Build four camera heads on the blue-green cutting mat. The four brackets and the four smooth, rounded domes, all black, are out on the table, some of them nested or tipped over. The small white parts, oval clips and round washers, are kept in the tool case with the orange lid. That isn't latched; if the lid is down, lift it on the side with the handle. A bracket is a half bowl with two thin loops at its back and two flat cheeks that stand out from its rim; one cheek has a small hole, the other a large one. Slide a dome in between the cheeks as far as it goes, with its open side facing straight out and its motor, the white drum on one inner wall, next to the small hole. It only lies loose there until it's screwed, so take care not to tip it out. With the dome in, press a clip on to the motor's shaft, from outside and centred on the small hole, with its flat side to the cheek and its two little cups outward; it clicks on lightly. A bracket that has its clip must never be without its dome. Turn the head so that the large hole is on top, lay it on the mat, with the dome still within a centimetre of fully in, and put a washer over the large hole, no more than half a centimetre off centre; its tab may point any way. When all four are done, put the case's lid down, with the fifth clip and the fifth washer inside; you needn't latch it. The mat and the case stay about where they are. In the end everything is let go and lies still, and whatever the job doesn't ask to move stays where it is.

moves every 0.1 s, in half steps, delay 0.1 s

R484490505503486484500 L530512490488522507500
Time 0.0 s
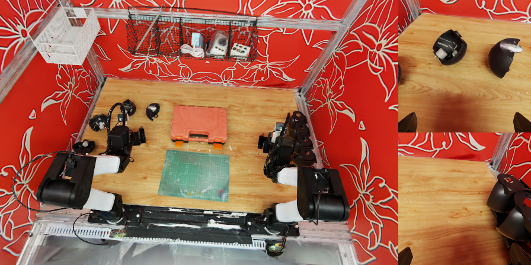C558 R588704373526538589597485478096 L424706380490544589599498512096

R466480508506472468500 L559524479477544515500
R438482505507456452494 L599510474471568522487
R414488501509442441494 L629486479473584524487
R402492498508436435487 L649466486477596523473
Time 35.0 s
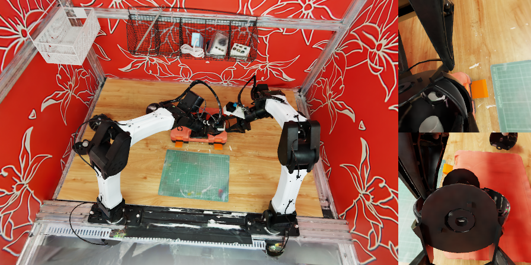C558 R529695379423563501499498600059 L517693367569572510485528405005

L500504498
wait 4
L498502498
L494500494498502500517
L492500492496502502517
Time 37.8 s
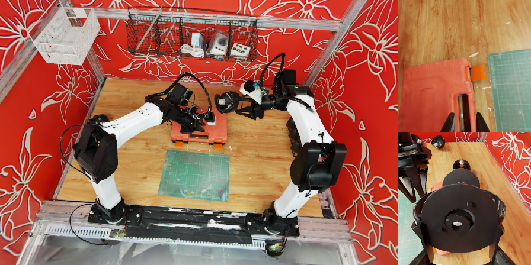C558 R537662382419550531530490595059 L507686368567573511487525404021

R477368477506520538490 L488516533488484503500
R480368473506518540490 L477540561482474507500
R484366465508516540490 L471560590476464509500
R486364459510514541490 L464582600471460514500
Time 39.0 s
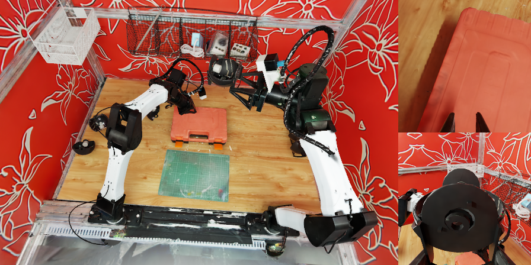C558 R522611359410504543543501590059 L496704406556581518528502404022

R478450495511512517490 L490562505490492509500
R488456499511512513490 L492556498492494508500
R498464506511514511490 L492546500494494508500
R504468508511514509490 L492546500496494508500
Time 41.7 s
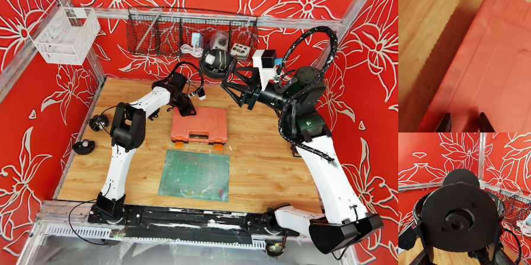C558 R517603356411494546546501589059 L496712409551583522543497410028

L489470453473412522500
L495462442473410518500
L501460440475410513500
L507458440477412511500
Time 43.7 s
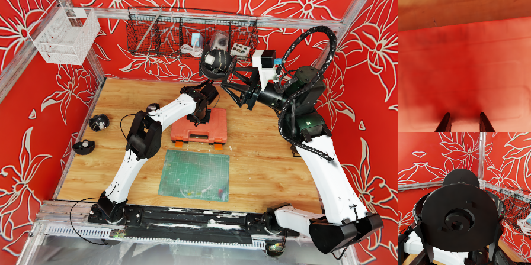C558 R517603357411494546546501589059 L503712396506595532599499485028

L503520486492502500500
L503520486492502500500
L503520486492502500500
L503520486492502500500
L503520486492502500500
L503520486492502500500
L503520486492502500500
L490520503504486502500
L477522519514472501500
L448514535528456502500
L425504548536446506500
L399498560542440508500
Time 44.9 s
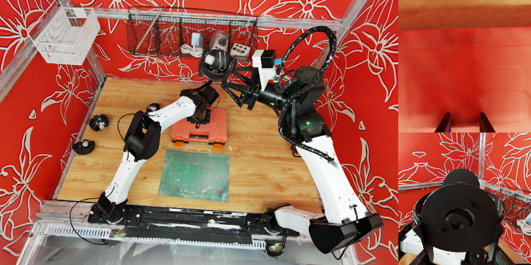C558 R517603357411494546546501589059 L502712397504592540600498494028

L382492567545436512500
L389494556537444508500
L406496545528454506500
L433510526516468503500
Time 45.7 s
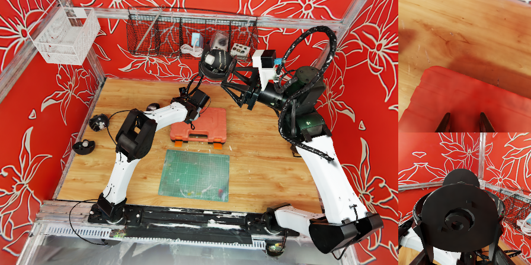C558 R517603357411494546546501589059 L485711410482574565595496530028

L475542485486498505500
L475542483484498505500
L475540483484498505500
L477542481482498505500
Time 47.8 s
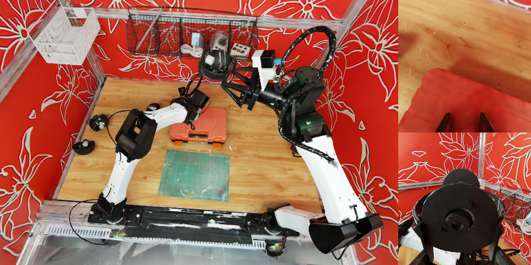C558 R517605357412496547547501588059 L485711411481572567595495532028

R575610522472548460490 L496448494
R589622517466554458490 L498436498498500500500
R591634513459556456490 L504426506
R591644511454556459490 L507432510508500494500
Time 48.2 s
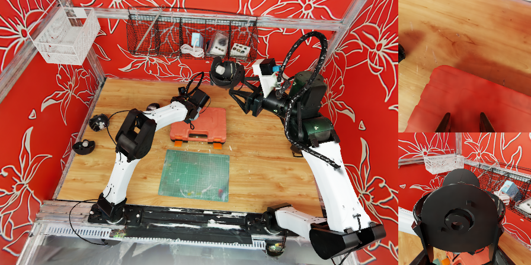C558 R527616360425516564565501576059 L483710409479574564595500532028

R591654513450556459490 L507438510508500494500
R593658511446554461490 L507446510508502494500
R593654507446554465490 L511444511510502491500
R590648505444552469490 L521442515510514491500
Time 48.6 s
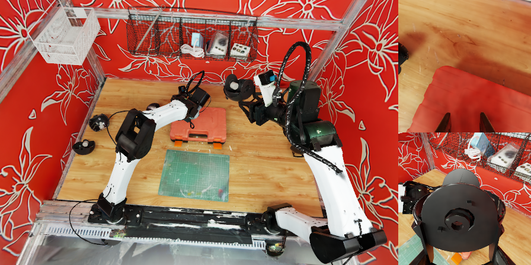C558 R539634362449542575583502556059 L483709409478575563595501532028

R588650505442552473490 L531442516508524494500
R586650505439554477490 L540438502506544494500
R586650501439554481490 L545434485504562496500
R584646499439554485490 L546426465502580498500
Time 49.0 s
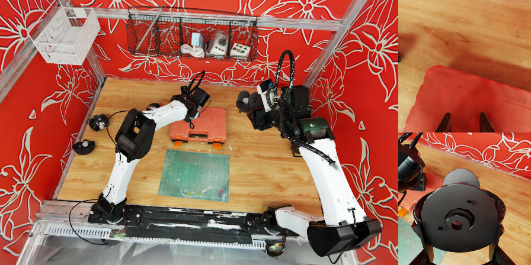C558 R552653364473566570594501534059 L485711408484576562598503522028

R584644495439554489490 L554408461504590494500
R582642493438552493490 L558408459506598494500
R580640490438552495490 L558412459506600492500
R577636488438550499490 L558420455508602494500
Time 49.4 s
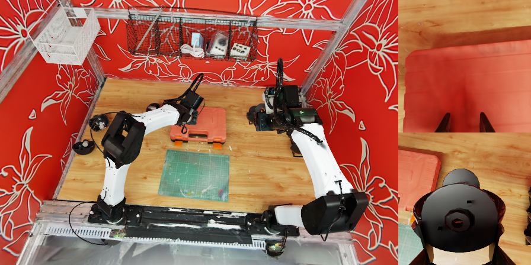C558 R564673367493584553600503509059 L488708398506582558598505482028

R573628488440548501490 L555426451506604494500
R566612490450542503490 L555432447508604494500
R556594495460534502490 L553436445508606492500
R535572488472524500490 L547448439506604494500
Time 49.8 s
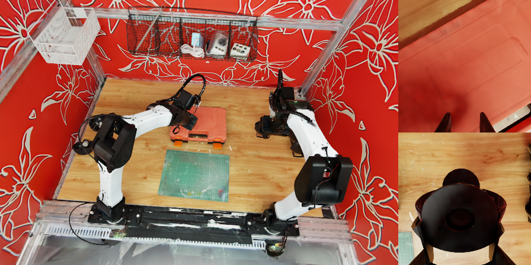C558 R575693368501596528599503485059 L493707391529584545581504441028

R521558485480514499490 L544454435504604494500
R509542479486508499490 L540458436502600494500
R505540476486506499490 L541462440502596494500
R502540470484504499490 L541464452504588492500
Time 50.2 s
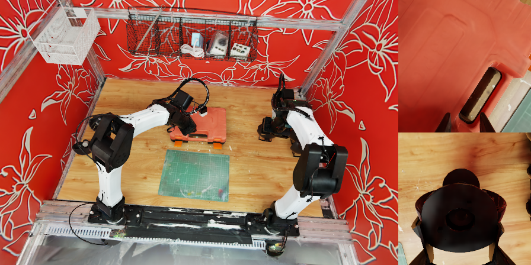C558 R579699370502597523598503478059 L496708381543587524547501412028

R502538468484504499490 L540476458502580492500
R502532468484504499490 L534482462500568492500
R502528470486504499490 L532480468500558492500
R502526470486504499490 L531470476501544490500
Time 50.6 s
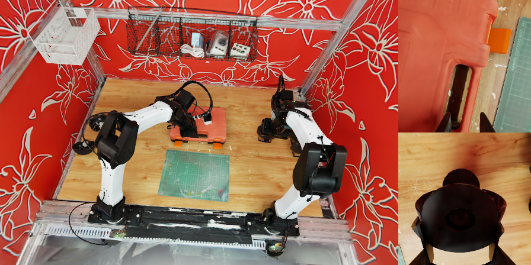C558 R579701370502597523597503478059 L499711375547588505515498401028

R502526470486502499490 L531464484501536488500
R502526468484502499490 L527460488503526488500
R502522472486502499490 L526460495503518488500
R503514478490502499490 L524460495503514488500
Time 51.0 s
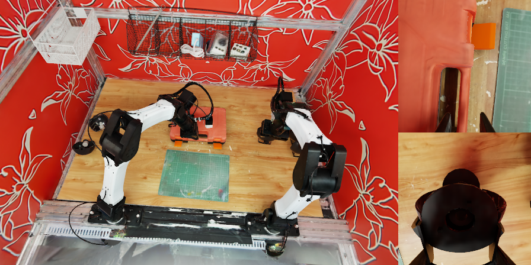C558 R579702368503598520597502477059 L500712374546589498502496400028

R503508484492502498490 L524458497503512486500
R502504492 L524458499503510486500
L526458499503510486500
L522462501503508488500
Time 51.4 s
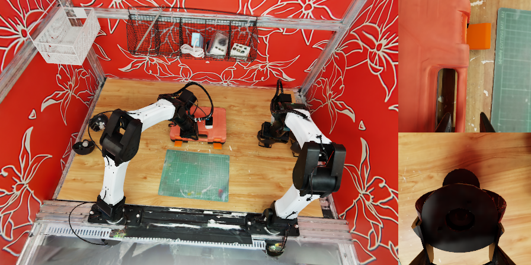C558 R579704366503599516597500476059 L500711373546588496500496400028

R500496502 L516472499504504492500
R500496504 L508484496
R500496504 L504490496
R500496504 L502490498
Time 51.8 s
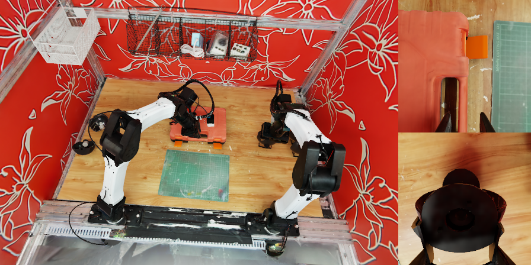C558 R579704365504599515597500476059 L502708373550586495496497400028

R500496504 L500492500
R500496504 L498492500
R500496504 L498492500
R500496504 L498492500
R500496504
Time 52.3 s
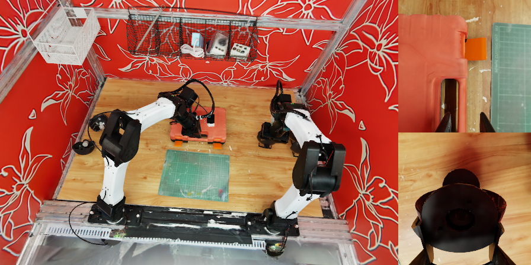C558 R579704365504599515597500476059 L503707373551586496496497400028

R500496504 L498504500
R500498502 L498508500
L498508500
L498506500
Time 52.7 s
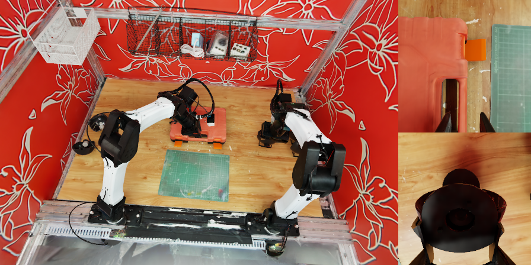C558 R579704366504599516597500476059 L503706373551586496496498400028

L498506502
L500504502
L500504502
L500504502
L498504502
R498504492492498502490 L498504502
R495508484482498505490 L500504504502500500500
R498514494476498507490 L500506504
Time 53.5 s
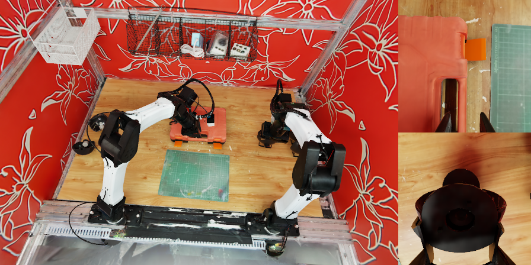C558 R579704366504599515597500476059 L503706373551586496496498400028

R498520504472498510490 L500506504
R500524508474498509490 L500504504
R500524504478498507490 L500502504
R496522492484498507490 L500504502
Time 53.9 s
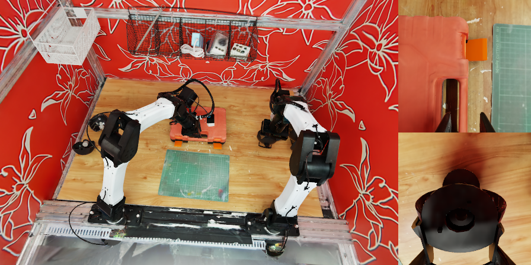C558 R580707369502600505597499475059 L503707373552586497496498400028

R493520484488496505490 L498504502
R493514484492496504490
R493514484492496504490
R493514484492496504490
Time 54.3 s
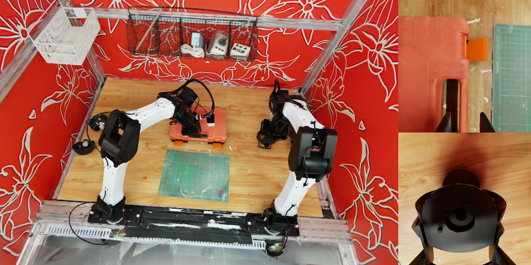C558 R581708369502600502597499475059 L503707374552586497496499400028

R493514484492496504490
R493514484492496504490
R493514484492496504490
R493512484492498504520
R495510486494498504520
R497504486494500502515
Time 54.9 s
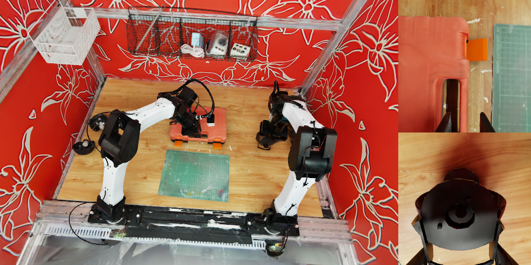C558 R580709368500600500597500476070 L503707374552586497496499400028

R499500484492500502500
R499484484492500500500
R499468484492500500500
R504442502502496496500
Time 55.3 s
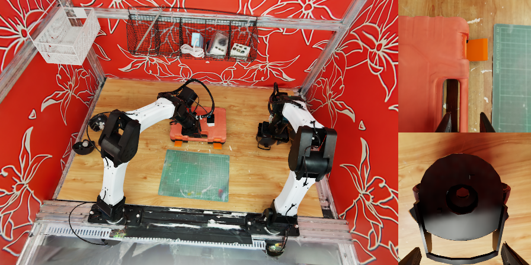C558 R579709366499600496597500477078 L503707374552586497496499400028

R509418522510490493500
R500406534525474487500
R490402537537458480500
R465410526548438471500
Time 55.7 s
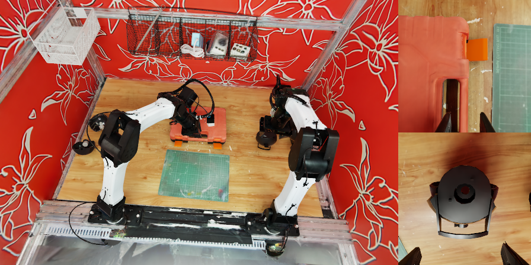C558 R580701369500600501599500483078 L503707374552586497496499400028

R443410527560424467500
R433422526568416464500
R434430536572414464500
R434440544576414464500
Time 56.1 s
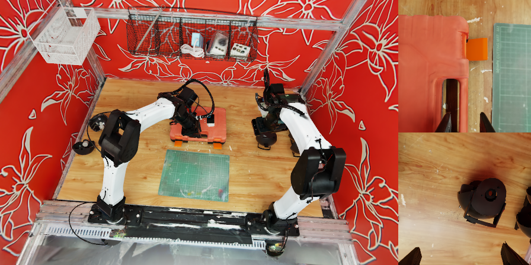C558 R570691368507596526597488520078 L503707374551586497496499400028

R431440552580414463500
R425446552584412465500
R419444553586412467500
R415450549590412469492
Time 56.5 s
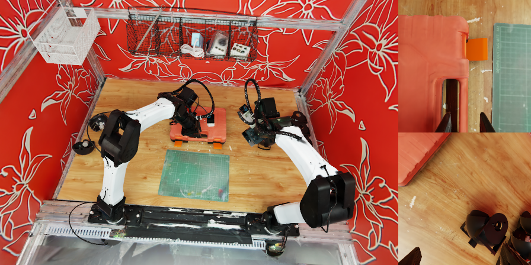C558 R558690368500584554576464555078 L503707374551586497496499400028

R409452547593410471492
R408464541591412475489
R410470535591416477493
R418478531583424481493
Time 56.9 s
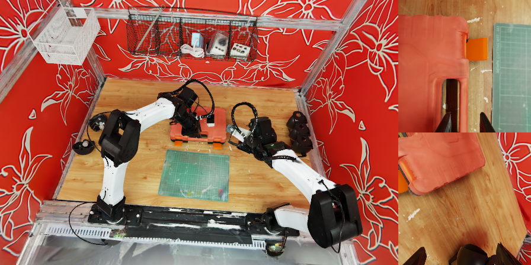C558 R548697369482567572540438567066 L503707374551586497496499400028

R423480528575432484500
R436478530563444488500
R445478525556454493500
R459470524546466497500
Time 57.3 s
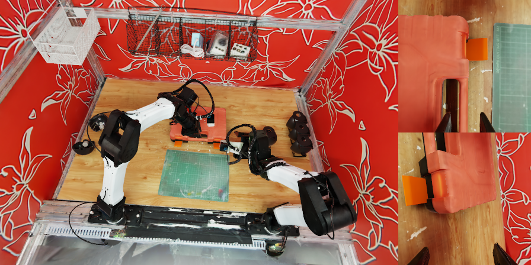C558 R539706368464554576512422562061 L503707374551586497496499400028

R469468520538476502500
R477460519532484504500
R485460517526490505500
R489460517520494505500
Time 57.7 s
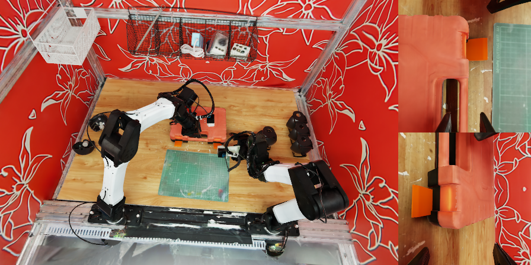C558 R536708369455548575502416555061 L503707374551586497496499400028

R491464515518498507500
R493468512514498507500
R495470512514500507500
R495470510512500505500
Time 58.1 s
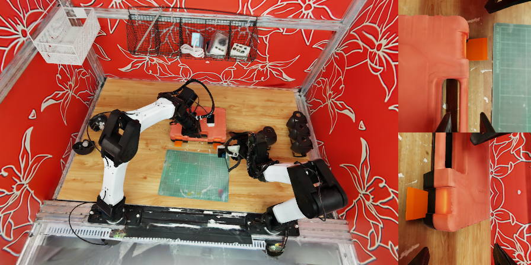C558 R535707370454546576502415552061 L503707374551586497496499400028

R495470510512500505500
R496474508510500505500
R496480506508500504500
R498486504
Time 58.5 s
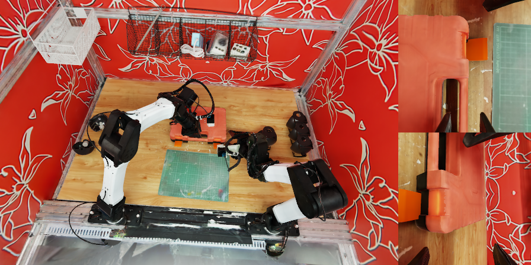C558 R534705371453542578502413549061 L503707374551586497496499400028

R498492502
R500496500
hold
hold
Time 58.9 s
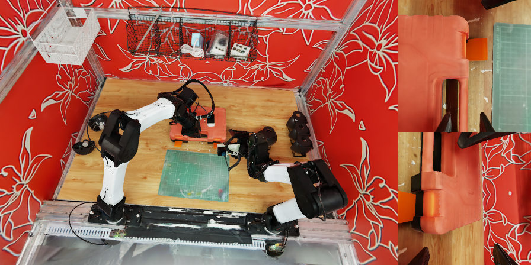C558 R534704371453540578503412547061 L503707374551586497496499400028

L504506504502502500500
L504512506
L504524506
L502534506
L500538504
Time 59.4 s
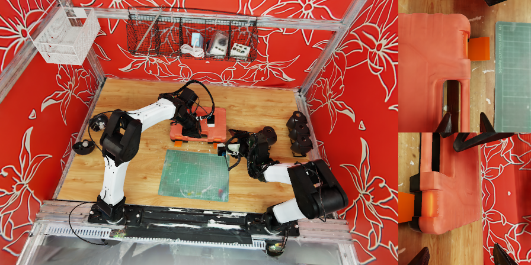C558 R534703371453540579503412547061 L503709374551586497496499400028

L502536504
L502530504
L502528504
L500522502
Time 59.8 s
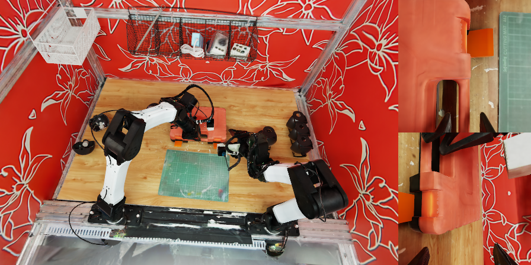C558 R534703371453540579503412547061 L503715374551586496496498400028

L500518502500502500500
L502510502
L504504504
L504496504
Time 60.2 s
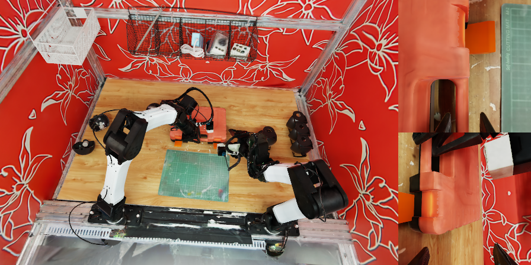C558 R534703371453540579503412547061 L502719373550586495495497400028

L504492506
L504492506
L504492506
L504492506
L504492506
L504494504
L502496502
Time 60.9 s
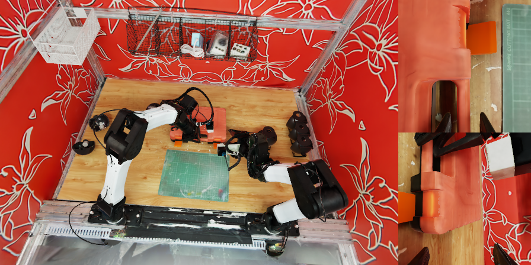C558 R534704371453540578503412547061 L503719374551586496495498400028

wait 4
L498502492496500500500
L495504486494500500500
L495498478486500503478
L492494472478502503478
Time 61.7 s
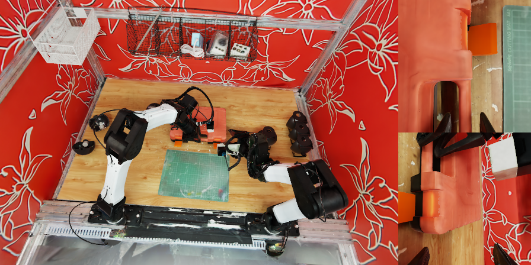C558 R534704371453540578503412547061 L503718374551586496495498400028

L495478480472500502489
L495470484466500502495
L497466486466500502495
L495468488468500502495
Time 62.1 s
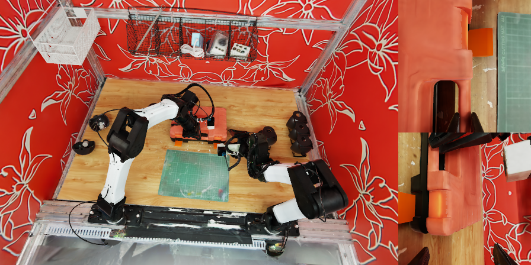C558 R534704371453540578503412547061 L503715374550586490495491401012

L495472488472500500490
L495474490476500499490
L495480490480500499490
L498486492484500497490
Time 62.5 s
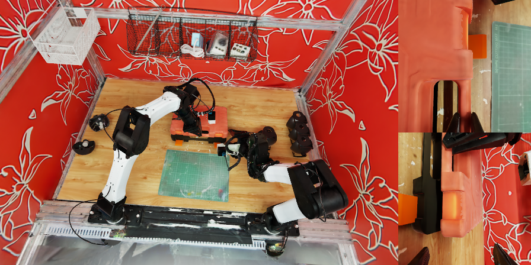C558 R534704371453540578503412547061 L504710376549585481495480402012

L498490492488500497490
L498494492490500497490
L498496492492500496490
L497496490492500496490
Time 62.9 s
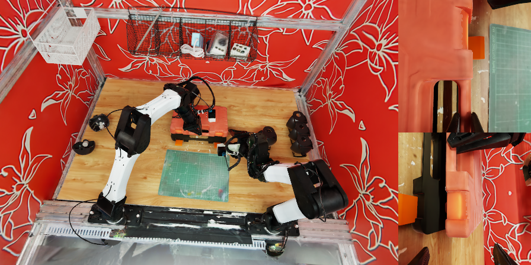C558 R534704371453540578503412547061 L504709376549585478495478403012

L497496490492498496490
L497498490492498496490
L497498490494500496490
L498498492494500496490
L498498492494498498490
L500498492494498498490
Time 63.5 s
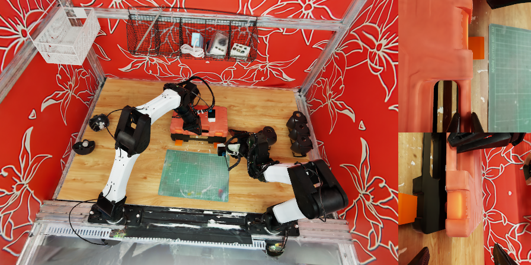C558 R534704371453540578503412547061 L503709376549584478495477403012

L500498492494498498490
L500500492
L500500492
L500500492
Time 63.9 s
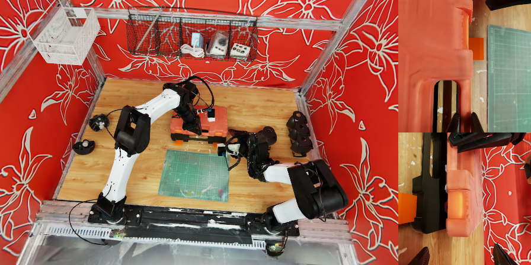C558 R534704371453540578503412547061 L503709376550584477495477403012

L500502492
L500502492
R497498510502502502500 L500502492
R493498520 L500500492
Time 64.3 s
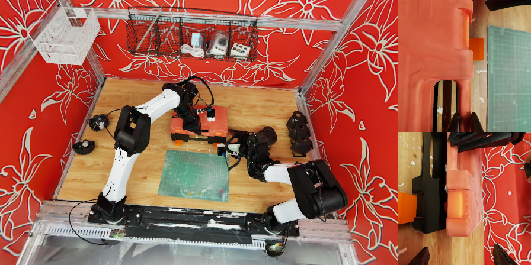C558 R534704371453540578503412547061 L503709376550583477495476403012

R486506535 L500500494
R479514547 L500500494
R473510554 L500500494
R471504552506502502500 L500500494
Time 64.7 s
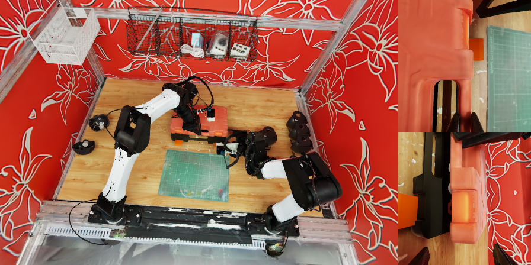C558 R533708374453543578503413550061 L503709376551583477495476403012

R475500548506502502500 L498500496
R476500543 L498500496
R482492537 L498500496
R486484531
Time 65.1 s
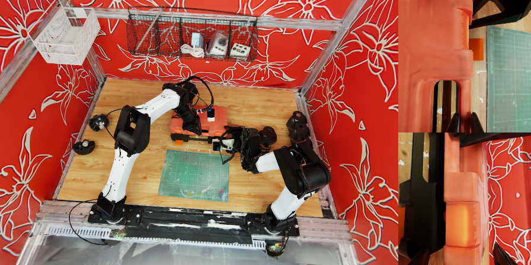C558 R530710379453542578503413549061 L503709376551583477495476403012

R489480525
R493486518
R495494512
R495496510
